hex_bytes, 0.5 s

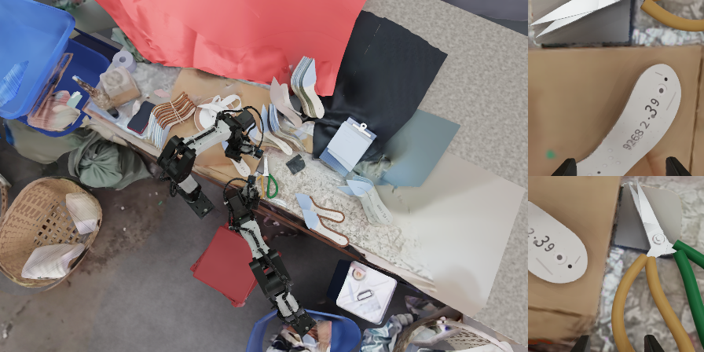R -56 1302 254, 19 69 70, 96 1 -27, 34. L -99 1270 393, 14 97 -21, -39 -14 -91, 57. Camera 1344, 0 97 23, 100 0 0

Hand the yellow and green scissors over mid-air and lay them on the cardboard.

7F58068AC7F57FC7FCA878C081175D854770384625
